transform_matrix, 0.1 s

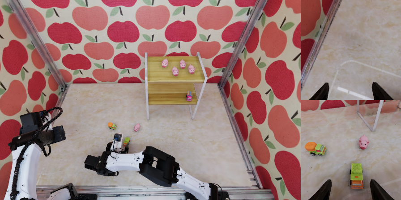R 264 106 58, 86 -21 -46, -26 -97 -5, 63. L 260 403 176, 53 16 -83, 32 -95 2, 69. Camera -110 -40 890, 63 -1 -78, -2 -100 0
right matrix: 0.432 -0.258 0.864 0.264 -0.159 -0.965 -0.209 0.106 0.888 -0.047 -0.458 0.058; gripper: 0.063
left matrix: 0.786 0.320 0.529 0.260 0.278 -0.947 0.161 0.403 0.553 0.021 -0.833 0.176; gripper: 0.069

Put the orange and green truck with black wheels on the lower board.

right matrix: 0.425 -0.258 0.868 0.262 -0.105 -0.966 -0.235 0.098 0.899 0.009 -0.438 0.057; gripper: 0.064
left matrix: 0.784 0.327 0.527 0.260 0.279 -0.945 0.171 0.405 0.554 0.013 -0.832 0.177
